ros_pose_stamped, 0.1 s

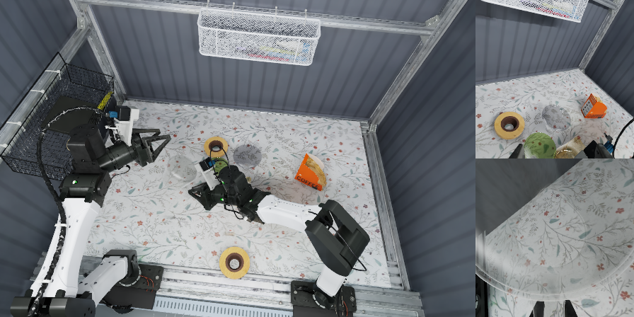R 247 133 155, 21 89 -41, 78 -41 -47, 14. L 303 211 361, 73 -66 -18, -58 -73 36, 50. Camera -124 -23 956, 54 3 -84, 10 -100 3
right_pose: {position: {x: 0.2472, y: 0.1333, z: 0.1552}, orientation: {x: -0.775, y: -0.323, z: -0.319, w: 0.439}}
right_gripper: {position: 0.0143}
left_pose: {position: {x: 0.3027, y: 0.2109, z: 0.3614}, orientation: {x: 0.755, y: -0.140, z: 0.544, w: 0.337}}
left_gripper: {position: 0.0504}

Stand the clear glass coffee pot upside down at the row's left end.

right_pose: {position: {x: 0.2164, y: 0.1593, z: 0.1109}, orientation: {x: -0.784, y: -0.458, z: -0.293, w: 0.299}}
right_gripper: {position: 0.0000}
left_pose: {position: {x: 0.2876, y: 0.2200, z: 0.3361}, orientation: {x: 0.794, y: -0.156, z: 0.512, w: 0.290}}
left_gripper: {position: 0.0518}
